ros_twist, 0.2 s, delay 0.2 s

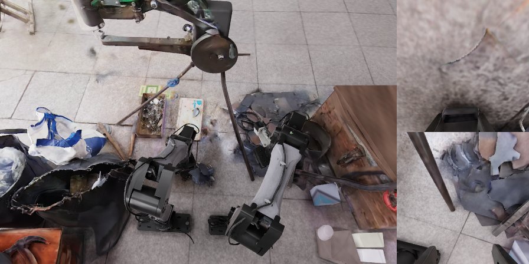R 219 -224 195, 20 0 -98, 38 -92 8, 60. L 219 83 15, -1 1 -100, 40 -91 -1, 35. Camera -96 10 965, 46 1 -89, 5 -100 1

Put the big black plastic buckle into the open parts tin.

right_twist: {linear: {x: 0.000, y: 0.000, z: 0.000}, angular: {x: 0.00, y: 0.00, z: 0.00}}
right_gripper: {position: 0.060}
left_twist: {linear: {x: 0.004, y: -0.001, z: 0.068}, angular: {x: 0.00, y: -0.01, z: 0.00}}
left_gripper: {position: 0.000}
